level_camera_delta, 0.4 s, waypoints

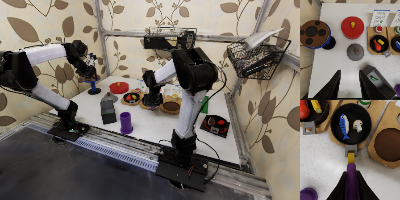R 16 462 687, -4 89 45, 100 0 9, 22. L -362 334 820, 20 82 53, 94 0 -35, 44. Camera 533, 0 52 85, 100 0 0

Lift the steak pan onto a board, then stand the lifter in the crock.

R499510496528502502478 L500500500500500500501
